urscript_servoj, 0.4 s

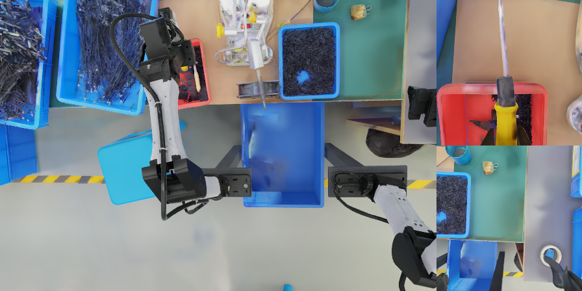R joints -12 76 98 -85 -5 -12, 270 -270 323, 47 0 -88, 2 -100 1, 92. L joints 11 106 83 -46 3 4, 419 304 119, 35 3 -94, 10 -99 1, 17. Camera 257 61 1032, -12 16 -98, -4 -99 -16
servoj([-0.2126, 1.3323, 1.7068, -1.4752, -0.0934, -0.2032]) # right
rq_move(0) # right
servoj([0.1846, 1.8557, 1.4433, -0.8107, 0.0472, 0.0776]) # left
rq_move(209) # left

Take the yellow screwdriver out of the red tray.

servoj([0.1212, 2.1315, 1.7938, -0.9084, 0.0133, -0.0029]) # left
rq_move(255) # left
